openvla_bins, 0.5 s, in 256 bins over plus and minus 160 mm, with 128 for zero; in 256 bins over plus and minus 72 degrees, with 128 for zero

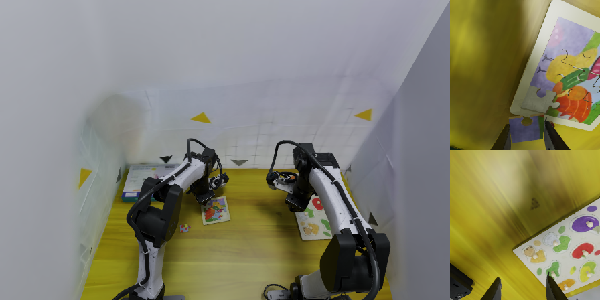R 235 184 802, -1 61 80, 53 -67 52, 38. L -91 198 946, -2 65 76, 53 65 -54, 28. Camera 903, 2 -62 -78

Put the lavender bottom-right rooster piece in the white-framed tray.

128 128 128 128 128 128 104 131 138 133 127 140 142 65
